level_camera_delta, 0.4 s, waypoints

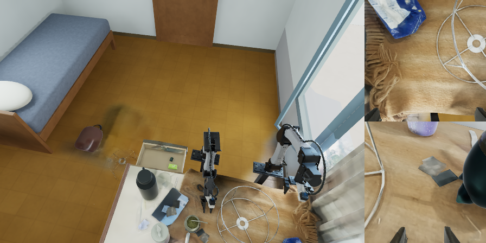R 158 1452 366, -7 45 -89, -99 -16 -1, 39. L 605 1196 390, -10 88 -46, -97 1 23, 93. Camera 1500, 0 81 59, 100 0 0

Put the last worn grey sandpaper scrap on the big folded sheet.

R500499499499500500495 L500500500
